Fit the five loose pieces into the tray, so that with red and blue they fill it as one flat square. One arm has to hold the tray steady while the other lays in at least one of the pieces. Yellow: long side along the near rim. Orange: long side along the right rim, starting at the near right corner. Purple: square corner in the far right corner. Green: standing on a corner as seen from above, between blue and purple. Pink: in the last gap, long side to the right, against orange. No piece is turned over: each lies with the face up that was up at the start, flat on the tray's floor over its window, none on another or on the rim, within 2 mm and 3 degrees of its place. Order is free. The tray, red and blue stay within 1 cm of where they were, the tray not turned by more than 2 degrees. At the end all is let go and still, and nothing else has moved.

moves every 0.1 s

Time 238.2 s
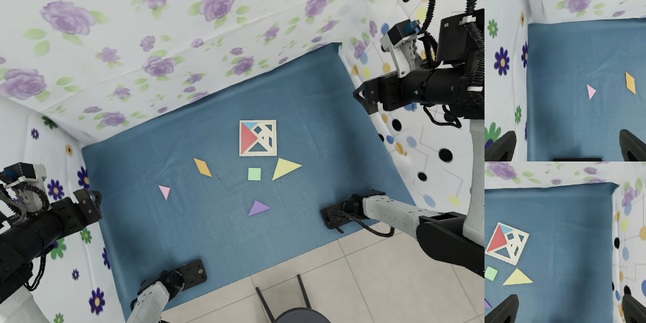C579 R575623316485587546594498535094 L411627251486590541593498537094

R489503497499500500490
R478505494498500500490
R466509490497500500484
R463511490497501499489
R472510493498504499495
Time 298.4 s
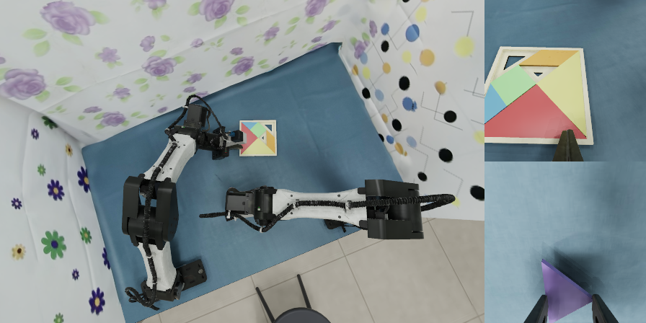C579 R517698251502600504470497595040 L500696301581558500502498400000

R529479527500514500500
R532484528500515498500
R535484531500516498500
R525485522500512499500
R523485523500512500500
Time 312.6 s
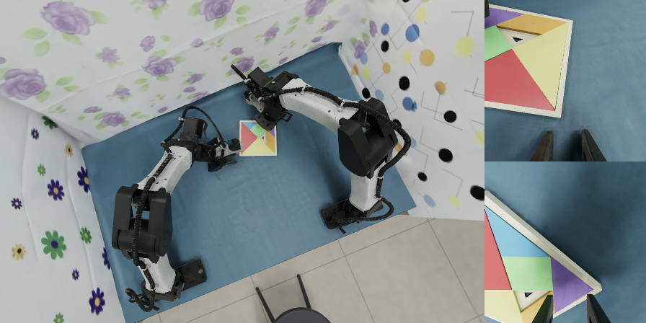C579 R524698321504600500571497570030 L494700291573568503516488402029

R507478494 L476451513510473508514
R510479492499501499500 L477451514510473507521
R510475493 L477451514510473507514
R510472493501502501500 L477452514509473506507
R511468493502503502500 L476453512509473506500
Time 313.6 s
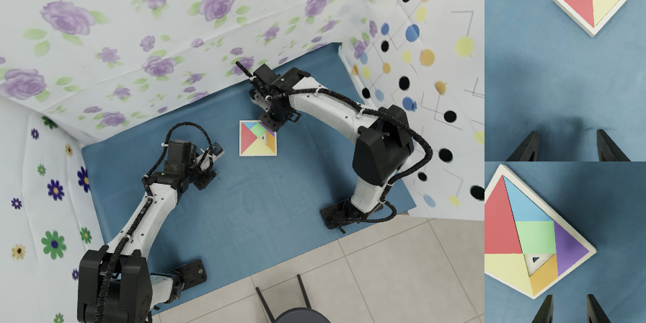C579 R528688316505600499573497569030 L473696283536589529570495429053

R524482484500504500500 L474462501503472504500
R524483484500504500500 L473464499502472503500
R525484485500504500500 L473465498501472503500
R526486486500504500500 L473467497501472503500
R527487486500504500500 L473468496500472502500
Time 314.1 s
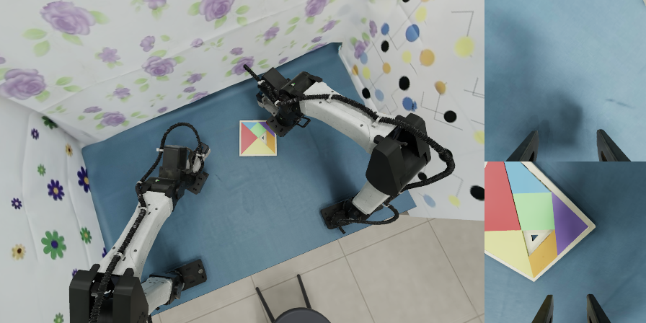C579 R534685311505600499574497567030 L462695278517594528589498453053

R527489485500505500500 L473469495500472502500
R526489485500505500500 L473470494500471501500
R525490485501504500500 L474470495500471501500
R525491486501504500500 L475470496501472501500
R525492486501504501500 L475470497501472500500
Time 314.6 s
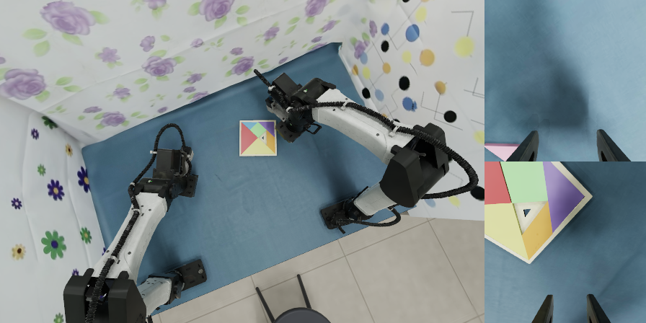C579 R540684306506600498576497565030 L452696270503598518599500483053

R525492488501505501500 L475471499502472500500
R524493488501505501500 L475472500502472499500
R523494488501505501500 L476474502502472499500
R523495487501504501500 L477477503501472499500
R523495487502504501500 L478480504501472498500
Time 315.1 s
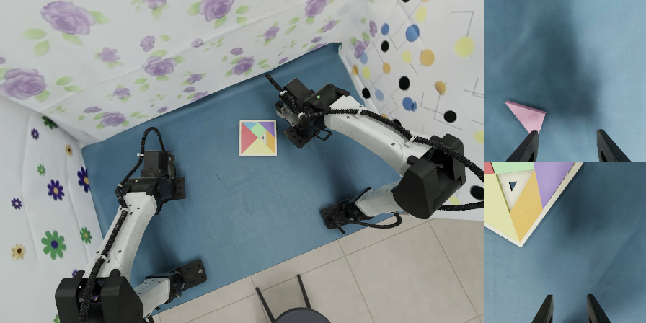C579 R547683302506600497578497563030 L442697263497600506599502514053

R518495491502504501500 L485481508503479498500
R516495492502504502500 L487484507502481498500
R516496493502504501500 L489485509503482498500
R517496492502503501500 L488486510503482498500
R513496494502503501500 L491483512505486499500
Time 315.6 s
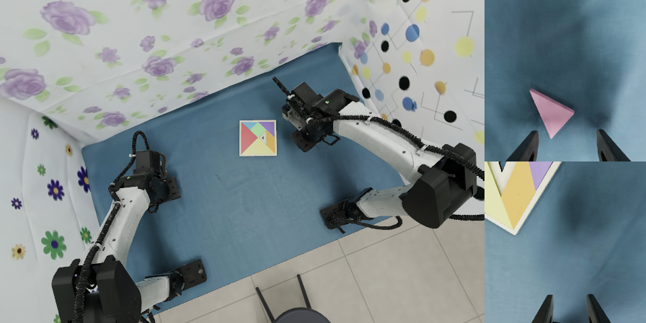C579 R551683299506600497579497561030 L437700259498600497594503534053

R512495495502503501500 L494483514506488499500
R512496495502503501500 L495483516507489499500
R514495494502503501500 L494484516506488498500
R514495494501503501500 L494485516506488498500
R514495494501503501500 L494485516506488498500
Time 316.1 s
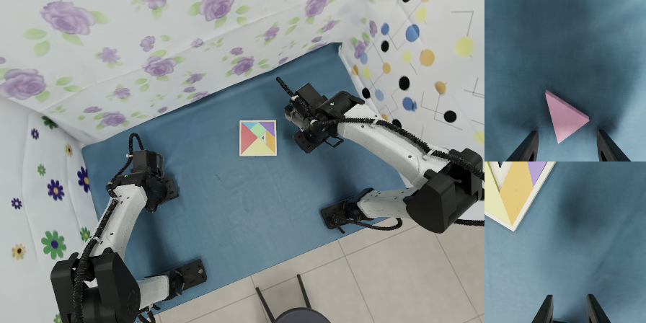C579 R552682298505600498580497560030 L435702258499600494590504543053

R514496493 L495488515505488498500
R513497492 L496488515506490499500
R511497493 L496487515506492499500
R510497494 L496487515507494500500
R510497494 L496487515507494500500
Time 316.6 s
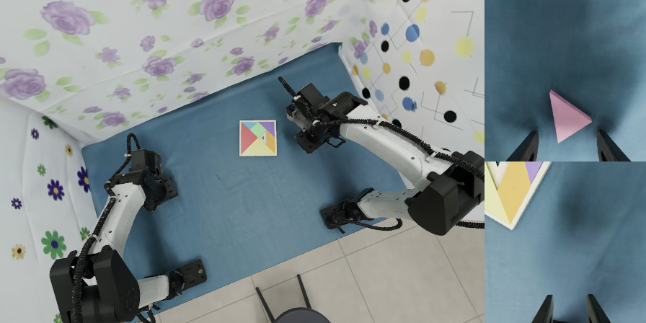C579 R553682298505600499580497559030 L435702258501600493588503548053

R510497494 L496487515507495500500
R508497495 L496487515507495500500
R505499496 L496488515507496501500
R503500497 L498488515507498501500
R502501498 L500490512506499500500
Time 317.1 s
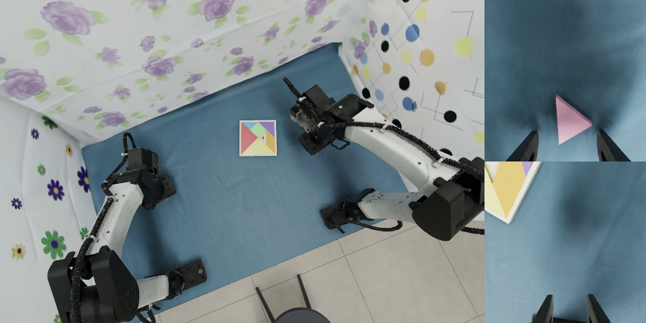C579 R555681297505600499581497558030 L434701260501600495585502552053

L501491509504500500500
L501493506503501500500
L501494504
L502495501
L502496500
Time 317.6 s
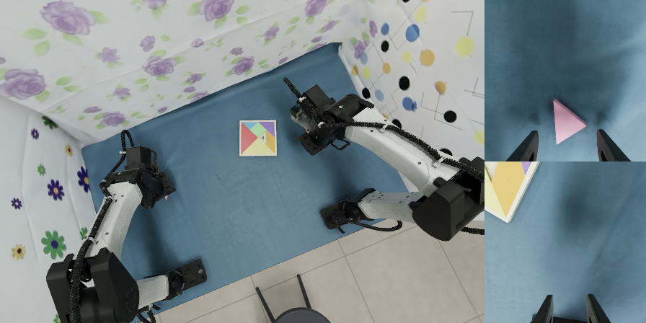C579 R555681296505600499581497558030 L433699262500600498585501553053

L502498500
hold
L501501498
L500501498
L500501498
L500501498
hold
L501501498
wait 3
L501501501
L502501503
L502504503
L501507503
L501507503
L501509503
L501511503
L501512503
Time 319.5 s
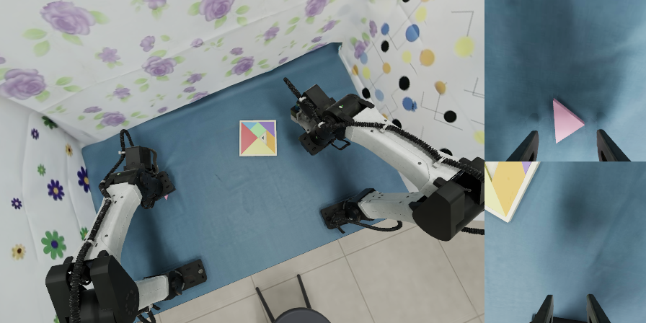C579 R555681296505600499581497558030 L433699262500600499585501553053

L501513502
L502513500
L502513499
L502513498
L502513498
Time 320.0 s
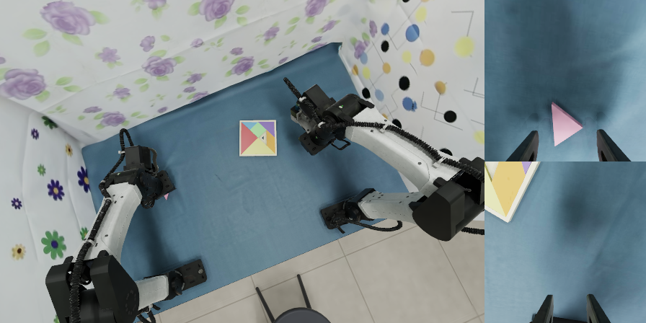C579 R555681296505600499581497558030 L433699263500600500585500553053

L502513498
L502511497
L502506497
L502502498
L501501500
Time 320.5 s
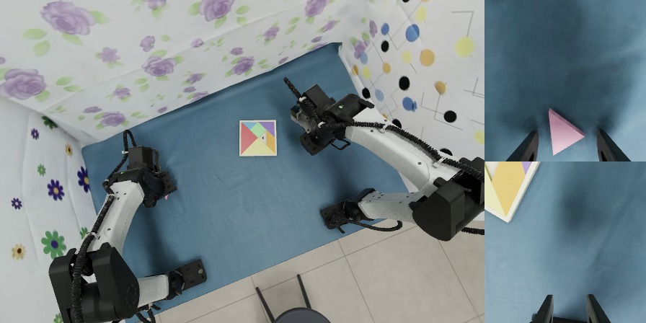C579 R555681296505600499581497558030 L433702263500600498585501552053

hold
hold
hold
L500500499500499500469
L500500499500499500469
L500500499500499500485
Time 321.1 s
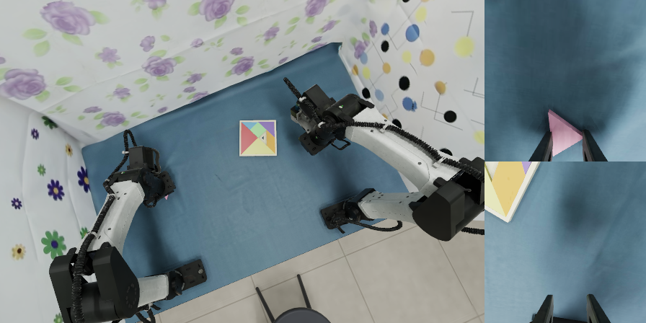C579 R555681296505600499581497558030 L434702263500600498585501552027

hold
hold
hold
L500500500500499500506
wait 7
L500496500
L500492500
L500486500
L500480500
L513477501500507500500
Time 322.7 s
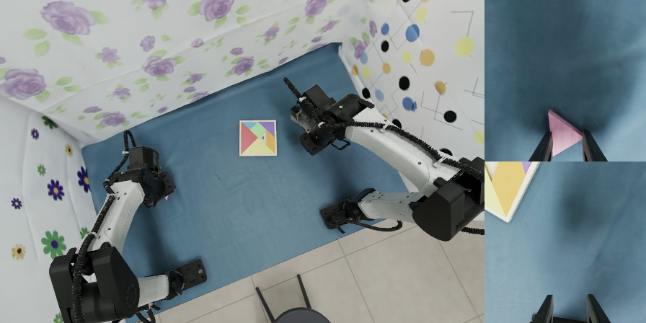C579 R555681296505600499581497558030 L434702262500600496585502553027

L526474505501514500500
L537473510503521500500
L541473513504524500500
L541476512504526500500
L541478511503526499500
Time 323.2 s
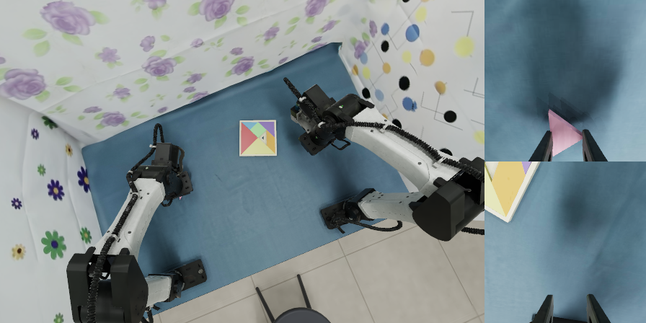C579 R555681296505600499581497558030 L450698263500600496595502530027

L542480511503527499500
L542482511502527499500
L543486510502527499500
L543491509500527500500
L542496508499527500500
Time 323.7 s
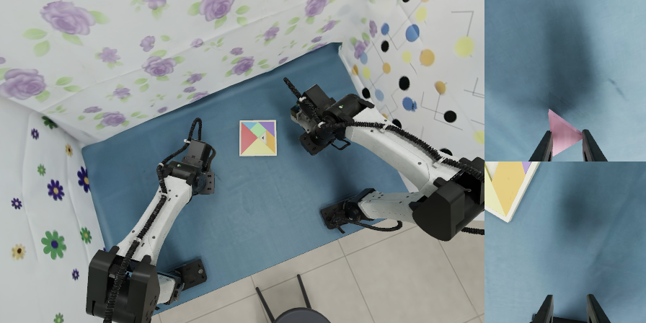C579 R555681296505600499581497558030 L468695267499600499600501498027

L542498508499527500500
L528497506499520500500
L525497506500519500500
L523498506500517500500
L525499507500518500500
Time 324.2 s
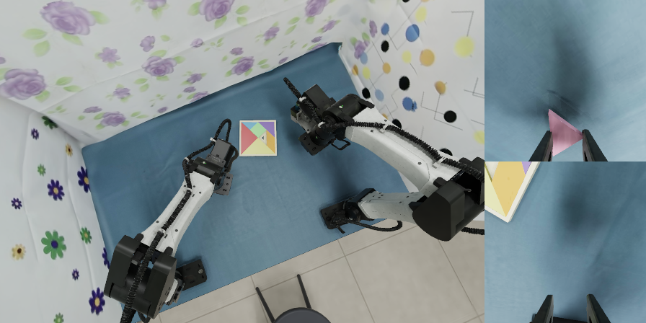C579 R555681296505600499581497558030 L480697268499600498597501475027

L520498506500514500500
L515500507500513500500
L512500508500511500500
L513501508500511499500
L513501507501511499500
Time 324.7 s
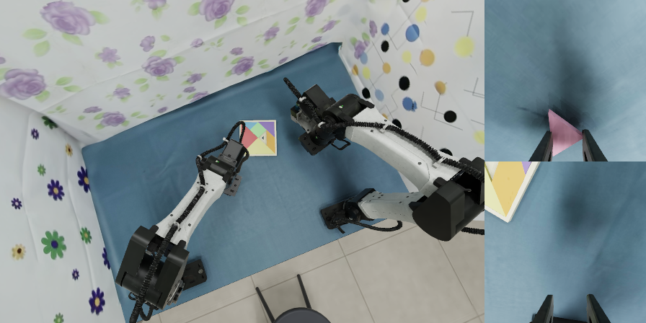C579 R555681296505600499581497558030 L485700268498600497593501464027

L512500508501510499500
L513499509502510499500
L514500511502510498500
L514499511503509498500
L511498512503508498500
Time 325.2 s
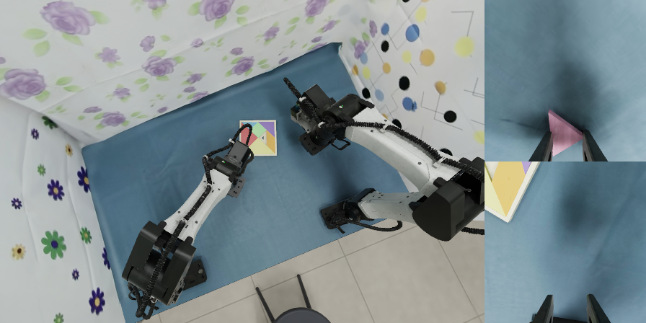C579 R555681296505600499581497558030 L488702268497600496590501457027

L509496511503506498500
L508496511503505498500
L507496511503504498500
L507496510503504498500
L507496510502504498500
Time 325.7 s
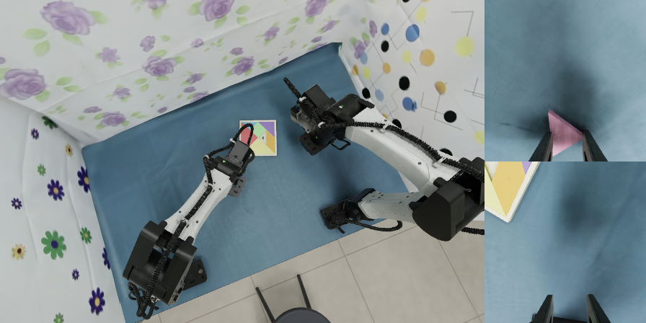C579 R555681296505600499581497558030 L488702269498600496589500455027

L506496509502504499500
L504497505501503499500
L501499501
hold
L500500499500500500526
